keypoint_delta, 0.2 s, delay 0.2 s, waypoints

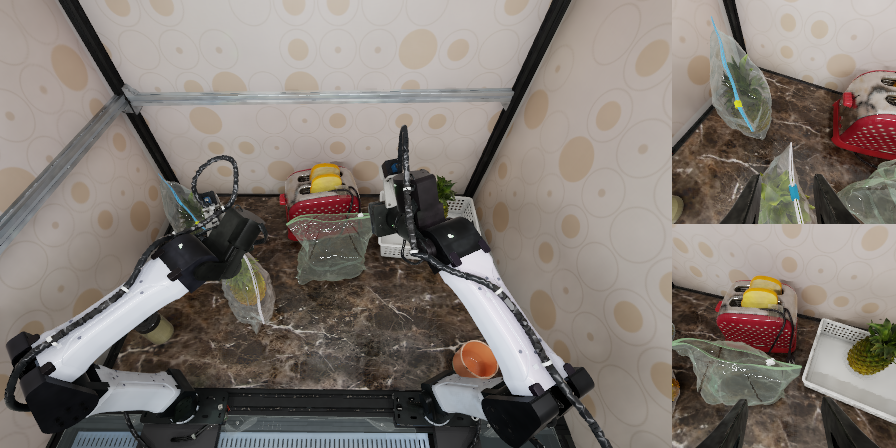R 105 507 466, -22 56 80, 96 -1 27, 55. L -265 562 442, -32 52 79, 92 -2 38, 39. Camera 878, -1 77 64, 100 1 0

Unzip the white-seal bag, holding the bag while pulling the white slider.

R453505484502498500493498500 L471483488541498502526497520
